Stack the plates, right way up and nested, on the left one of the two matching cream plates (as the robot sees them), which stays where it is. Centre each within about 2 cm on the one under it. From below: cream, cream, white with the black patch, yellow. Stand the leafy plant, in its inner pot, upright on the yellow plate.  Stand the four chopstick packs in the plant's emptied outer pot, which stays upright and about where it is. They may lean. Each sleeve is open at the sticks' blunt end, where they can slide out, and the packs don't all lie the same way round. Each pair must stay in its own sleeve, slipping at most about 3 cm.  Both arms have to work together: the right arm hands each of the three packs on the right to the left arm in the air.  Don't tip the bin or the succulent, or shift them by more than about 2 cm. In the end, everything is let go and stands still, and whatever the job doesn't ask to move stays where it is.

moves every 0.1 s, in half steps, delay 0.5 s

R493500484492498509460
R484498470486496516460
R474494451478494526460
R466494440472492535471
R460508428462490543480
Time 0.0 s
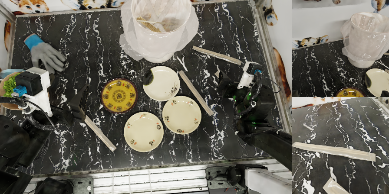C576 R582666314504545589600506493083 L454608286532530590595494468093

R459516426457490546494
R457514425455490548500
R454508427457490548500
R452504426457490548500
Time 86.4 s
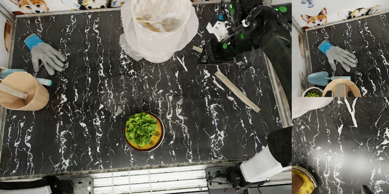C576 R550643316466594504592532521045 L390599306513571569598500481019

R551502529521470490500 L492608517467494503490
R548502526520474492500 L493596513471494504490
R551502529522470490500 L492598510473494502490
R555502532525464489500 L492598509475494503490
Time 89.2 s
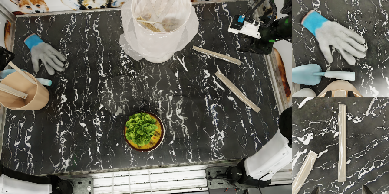C576 R581646334473593523529485594045 L391637318509587548599499483019

R510498502501508506500 L499526484488498497490
R510498502501508506500 L501522486490498498490
R508498502499508506500 L501520486490498498490
R508500500499508504500 L501520486490498498490
R504500501499506504500 L501518488492498498490
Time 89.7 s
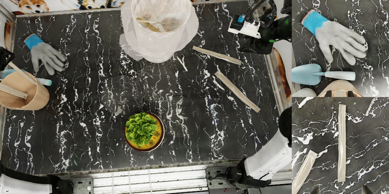C576 R581646334473593523529485594045 L391638318508588547599499483019

R500500500499504504500 L501516488492498498490
R500500500499506504500 L503516488492498498490
R500500500499506504500 L500514490492498498490
R500500498499506504500 L502514490492498498490
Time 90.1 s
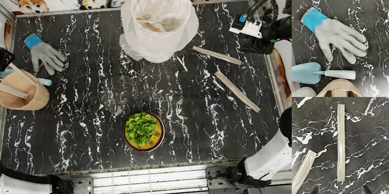C576 R582645334472593524530485594045 L391638318508588547599499484019

R500502498497506503500 L500514490492498498490
R500502498497506503500 L500514490493498496490
R501502496497506503500 L500514490493498496490
R501502496497506503500 L500514490493498496490
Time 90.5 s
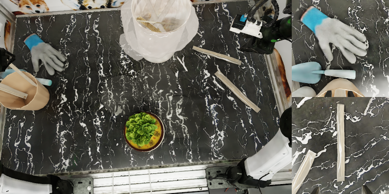C576 R582645334472593524530484594045 L391639317508588546599499484019

R501502496497506503500 L500514490493500496490
R501502496497506503500 L500514490493500496490
R501502496497506503500 L502512490494500499490
L504508491
L504508491
L503508488
L501508488
L500506490
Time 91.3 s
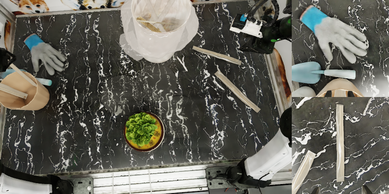C576 R582645334472593524531485594045 L391640317508589545599499484019

L500504490
L500504490
R501516504495498495500 L500504490496500499528
R502534509490498490500 L500504490496500499528
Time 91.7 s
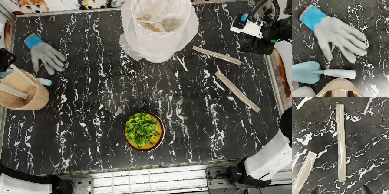C576 R582646334471593524533486593045 L391640317509589545599499484019

R503562515483500482500 L502504490496500499523
R510586519475500474500 L502504490
R506590518473500472500 L502504490
R508588518474500470500 L501496488
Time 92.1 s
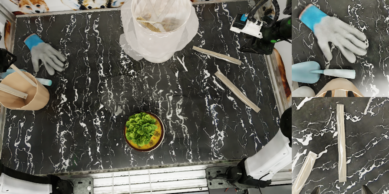C576 R582646334471593524533487593045 L391640317509589545599499484034

R513586515476502468500 L501490488
R514572513480502471500 L501488486
R513572507481500475500 L501478488
R511574504484500478500 L501470488
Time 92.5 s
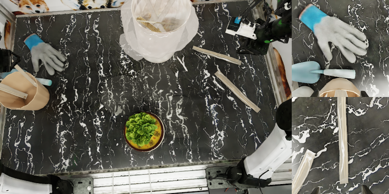C576 R582658337478597514532494594045 L391640317509589545599499484046

R510572502489500483500 L499458487
R510572502495500487500 L499456485
R506566501496498489500 L498450481
R506560501498498491500 L496450479
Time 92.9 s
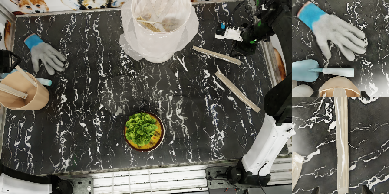C576 R583671339488599504533500595045 L391640316509590543599498484046

R503554505500498492500 L500454473
R503554503498498491500 L504458472498502498500
R503552503497498493500 L511464470499504494500
R502550502497496493500 L519460467504508493500
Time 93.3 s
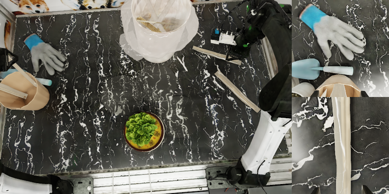C576 R584679338491600501533502594045 L391635316509589544599498484046

R500540498495496493500 L525454469508510491530
R501530496495496493500 L531448468512512492530
R501530494493496492460 L542452466514514491516
R501530494493496492460 L550466466515516489500
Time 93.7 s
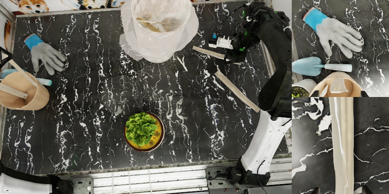C576 R584684339491600502534501594045 L392630314509589544599498484046

R502530492493496492475 L554480467515518487500
R500530492493496492481 L554482477517518485500
R500530490493496492481 L557478483521520486500
R501530488491496494481 L556474485523520487500
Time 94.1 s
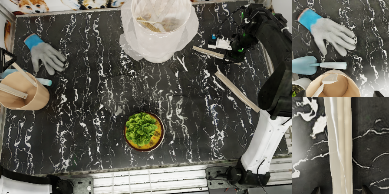C576 R584685340492600503534500594022 L396625310515587547598495479076

R500514490491496494490 L558474486523520487500
R500496492491496494490 L558472486525522487500
R501466496493496492490 L560474488525522487500
R500438500493496492490 L558474486523522487500
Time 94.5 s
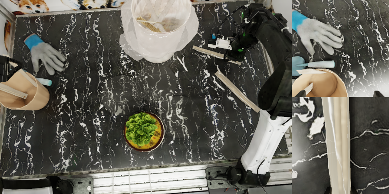C576 R584685340492600504534499594020 L403626306524584549595488472076

R500446498493496492490 L545474491521516490500
R497444477492492498490 L543476491520516492500
R494450450489488504490 L543478489521516490500
R492452449491488504490 L541480488518516492500
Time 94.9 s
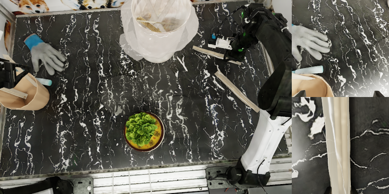C576 R584682341492600503534500594020 L410625303533578553592485464076

R489438438497482512490 L539476490518516492500
R486430432503476517490 L539476492518516492500
R486432419506474522490 L541478488518516492500
R485432419507472524490 L544480485517516489500
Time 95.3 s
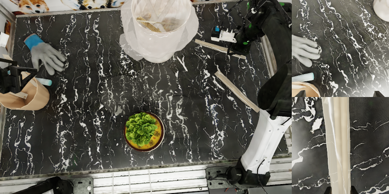C576 R584676340491600502533501594020 L415625301539574555590483459076

R482438421509470526490 L544478485519516490500
R479442424509468526490 L542478486519516490500
R472444422507466526490 L542478486519516490500
R464444419506466528490 L542478486519516490500
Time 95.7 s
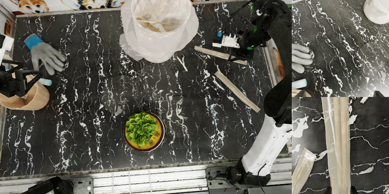C576 R582668328482598499525506597020 L420624300545569556586481453076

R458444417504468528490 L542478484519516490500
R446446419504468528490 L542478484519516490500
R436446425502470527490 L542478486519516490500
R428450425502472527490 L542478486519516490500
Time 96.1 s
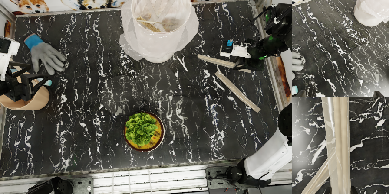C576 R580660316470595500513505599020 L425624298551564557583480448076

R446462446500478520490 L533478489516514493500
R434466453498480518490 L531478488516512491500
R425468459499480516490 L534478487516514491500
R410466454498480518490 L538482484517514489500
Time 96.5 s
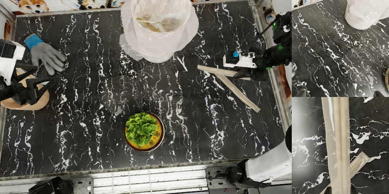C576 R574653306458591498501503600020 L430624296557559557579479442076

R431470461499484514490 L531480488514512491500
R431470469497488512490 L531480488514512491500
R426476474496492511490 L534480487514512491500
R407478474494490511490 L538482484515514489500
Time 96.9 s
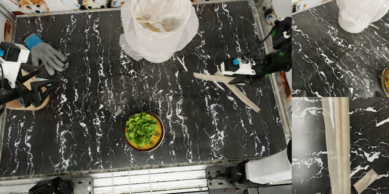C576 R565650300451587494492502600020 L434623295561555557576480438076

R429478479496494509490 L532480484512512490500
R431478487498496510490 L529478488514512491500
R426478490498498508490 L532480486515512489500
R414478492498496508490 L539482482515514489500
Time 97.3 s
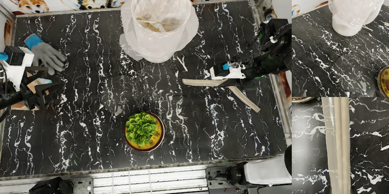C576 R554647297447584491484501599020 L438623293565551556572481434076

R428478493498496508490 L530482484512510490500
R429476497500498508490 L530478486514510491500
R426476503502498509490 L532480486515512489500
R411474506502496509490 L536482483515514489500
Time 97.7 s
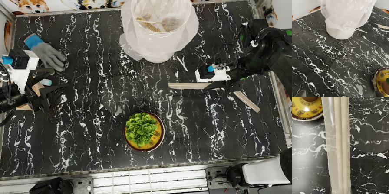C576 R542646295445582487481502598020 L441623292569547555569481430076

R426478503502496509490 L530480486512512490500
R427482505500498508490 L530478486514512491500
R423488506496498507490 L532478484515512489500
R415486506496496507490 L537482481515514489500
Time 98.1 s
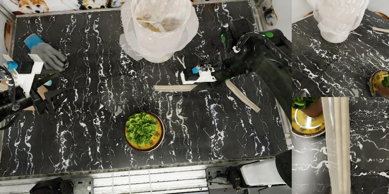C576 R531644294443581485478502597020 L445623290573542554565481427076

R405486502498494510490 L541480480517516487500
R409486503498494510490 L547478479519516486500
R427486505498496508490 L552478478520518484500
R439488507498498508490 L552474478522518484500
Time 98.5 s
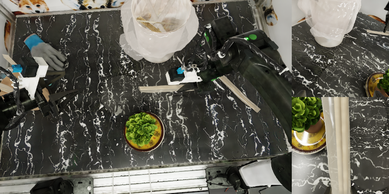C576 R522642293441579484476501597020 L449623289576539552562482424076

R464490505 L551472480524518485500
R476492505 L549472480524518485500
R485492505 L565470481529524480500
R485494505 L579468486534528476500
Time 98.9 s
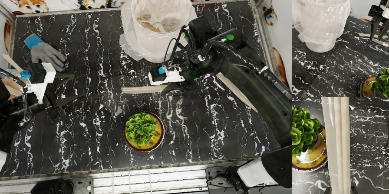C576 R509641292439577481472502596020 L455623286581532549556482419076

R485494503 L566468489529524480500
R485494503 L562466505531524478500
R487496503 L558464514533522478500
R487496503 L554470514531520480500
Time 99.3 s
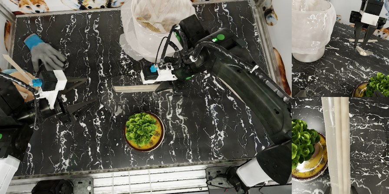C576 R506641293438576480473503596020 L466623283589521542545485412076

R487494503 L549470508526514485500
R487496503 L540464506522506490500
R487496503 L534468505518502494500
R487496503 L526474512511498496500
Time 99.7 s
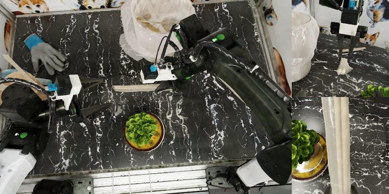C576 R506641293438576481473503596020 L476623284595509531532489406076

R487496503 L521478517509494498500
R487494503 L519476518509494498500
R487496501 L517476518509494498500
R492496500 L517478518509496498500
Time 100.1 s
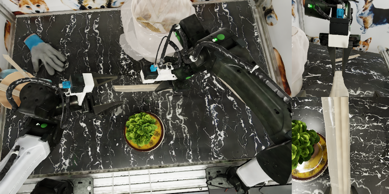C576 R506641293438576481473503596020 L484622284597503525525494403076

R494498499 L515478517509496498500
R494498499 L511476517509496498500
R496498499 L505476513509496498500
R496498499 L501476513509496498500
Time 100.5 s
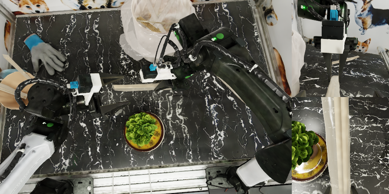C576 R505641293438576480472502596020 L487622284597503525525494403076

R496498499 L502478511509496498500
R496498499 L502478511509496498500
R496498499 L502478509509496498500
R496498499 L502478509509498498500
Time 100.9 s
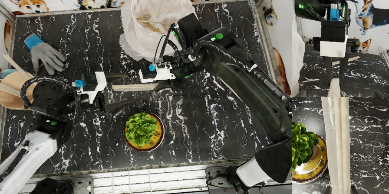C576 R505640293438576480472502596020 L488622285597503526526494404076

R496498499 L500478508509498498500
L500478508509498498500
L500478508509498498500
L500478508509498498500
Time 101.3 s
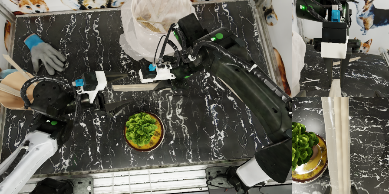C576 R505640293438576480472502596020 L488622285596503526526494404076

L500478508509498498500
L500480508509498498500
L501486506507498497500
L499494504
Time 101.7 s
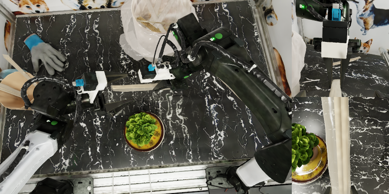C576 R504640293438576480472502596020 L489622286596503526526494404076

hold
hold
hold
hold
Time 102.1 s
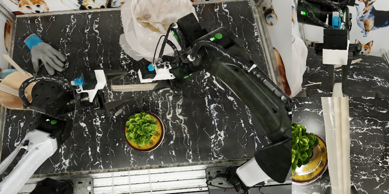C576 R504640293438576480472502596020 L489620286596501526527497404076

L500502500498498500460
L500502500498498502460
L500502500498500502460
L500502498498500502464
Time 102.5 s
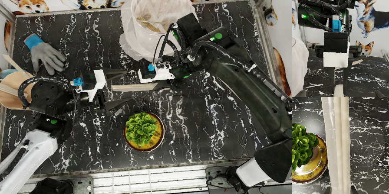C576 R504640293438576480472502596020 L489619286596500527527498404076

L500502498498500502473
L500502498498500502483
L501502496498502502483
L501502496498502502483
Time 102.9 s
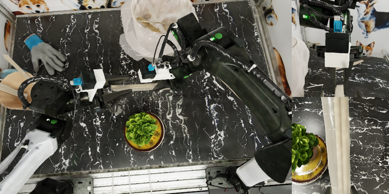C576 R504640293438576480472502596020 L489619287596500528528498404023

L501502496
L501502496
L501502496
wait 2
R500500502500500500536
R500500502502500500536
R500500502502500500528
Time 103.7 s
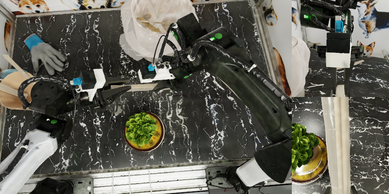C576 R504640293438576480472502596020 L489619287596500528528498404018

L500496498
L500494498
L500494498
L500492498
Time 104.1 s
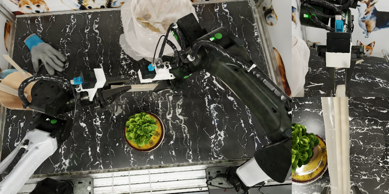C576 R504640293438576480472502596054 L489620287596502528528495404018

R516494503 L500492498
R529486506 L500494498
R551480511498502498500 L481490494
R567472512498504498500 L464486488
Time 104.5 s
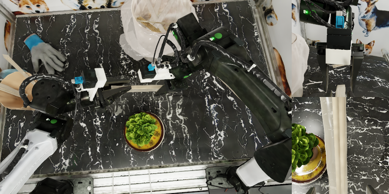C576 R504640293437575480472502596054 L489620287596502528528495404018

R580480507497514493490 L440480485500492502490
R586490498496520491490 L421482487493484505490
R582492489498520491494 L423494488488482508490
R587494486499524487500 L422506490481480510490
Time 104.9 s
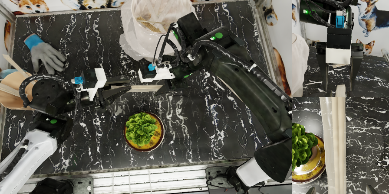C576 R507639295437576481473501596054 L488619287596502527527496404018

R592498489499530485500 L419514495475476513490
R590504491497530483500 L425510498473476513490
R593506493496532481500 L423498498475474513490
R595508496496534481500 L421498497475472513490
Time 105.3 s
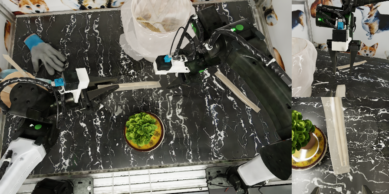C576 R519638297437577486482504598045 L476612285593502536536498407018

R588510492496532481500 L425504498475474511490
R592510491494534480500 L423506496475472511490
R594508491496536481500 L421506497473470513490
R588508490496532483500 L427504497475470511490
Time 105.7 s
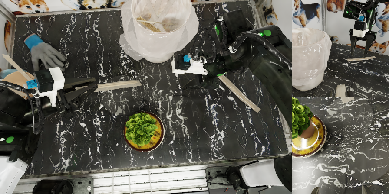C576 R531638297440580494497505600045 L464609285587511549550493414018

R592510489494534480500 L425500496477470513490
R592510489494534480500 L419502495475468513490
R584512487492532482500 L425504496477472511490
R589512484492534480500 L423506498475470511490
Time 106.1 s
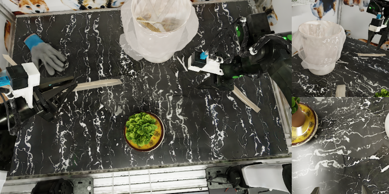C576 R542639298444583502512506599045 L453607286578519559562489422018

R593510485492536480500 L419510497473470511490
R585510483494532482500 L425508498476472509490
R589508484494534480500 L423504498477470511490
R592510483492534480500 L421504495475470511490
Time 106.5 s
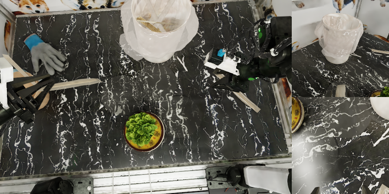C576 R556640299450586509529507595045 L441602286566528570575488435018

R585510485492532482500 L423504496478470510490
R589510484492532482500 L419502497476470509490
R589510484492534482500 L417504495476468509490
R583510485494532482500 L421504497476470509490
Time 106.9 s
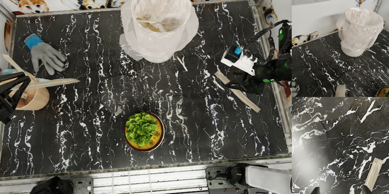C576 R568642299457589515545506589045 L429600286553538576584487448018

R577510486493528484500 L417504495476470509490
R570510486493526484500 L413502496476468509490
R564508489493522486500 L415502496478470510490
R555508491495520487500 L413506494478468510490
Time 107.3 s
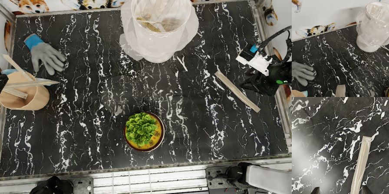C576 R582643299467592520561505579045 L415596286535549580593489466018

R546508494494516489500 L409506493476468509490
R540506494496514489500 L411508493478468508490
R532506495496510491500 L427542495480474506490
R525504497495508493500 L447578491483480503490
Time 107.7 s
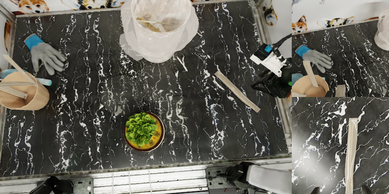C576 R591644298474594521570504571045 L403593286519557580598493481018

R519502496495506493500 L460586494488486499490
R517502496497506493500 L468584497493490503490
R517500496497504493500 L475576503503494507490
R515500495497504493500 L479572504505496507490
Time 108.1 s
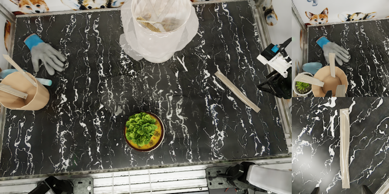C576 R595644298477595522573503568045 L392594286506564576600497495018

R515500495497504493500 L480574506507496508490
R515500495497504493500 L478574510507498508490
R515498495497504493500 L478568510507498508490
R515498495497504493500 L478566508507498508490
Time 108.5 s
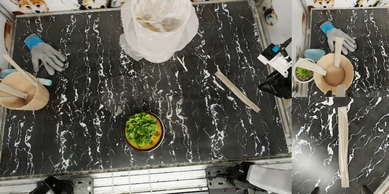C576 R595645298477595521574503568045 L390609284504570572600494499018

R513498495499504496500 L480560508509498508490
R513498497 L483548504507498508490
R511498496 L483540504507498508490
R511498496 L483534504507498506490
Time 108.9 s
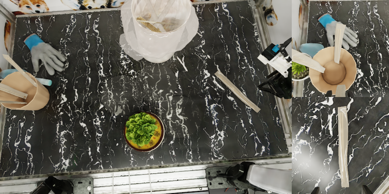C576 R595645298477595521574503567045 L390622283504570572600494500018

R509498496 L485536501505498505490
R509498496 L487534501
R509498496 L489528502
R509498496 L489518502
